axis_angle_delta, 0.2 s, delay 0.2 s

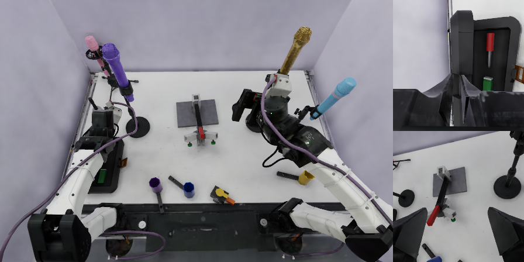R 289 -149 335, 91 16 -37, 4 -95 -31, 92. L 266 392 175, 58 48 -66, -1 -81 -59, 14. Camera -157 12 948, 51 1 -86, -1 -100 -1

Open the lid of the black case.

right position: 0.0 0.0 0.0
left position: 0.0 0.0 0.0; gripper: 6.0
